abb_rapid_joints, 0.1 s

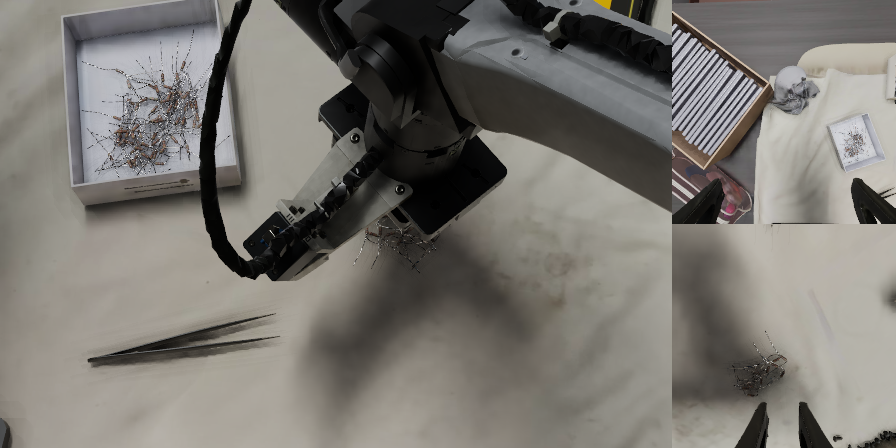R joints 53 113 81 -54 -2 -87, 221 -5 41, 1 7 -100, 64 77 6, 23. L joints 13 76 99 -83 5 12, 274 358 309, 50 1 -87, 0 -100 -2, 93. Camera -66 -36 797, 32 8 -94, 19 -98 -2
T_ROB_R: MoveAbsJ [52.9,112.5,80.7,-54.4,-2.3,-87.3], vmax, fine, tool0;
T_ROB_R: g_MoveTo 23.3;
T_ROB_L: MoveAbsJ [12.8,76.0,98.5,-83.1,5.5,11.9], vmax, fine, tool0;
T_ROB_L: g_MoveTo 93.2;

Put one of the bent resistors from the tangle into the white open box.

T_ROB_R: MoveAbsJ [52.2,110.5,78.8,-57.3,-0.2,-89.5], vmax, fine, tool0;
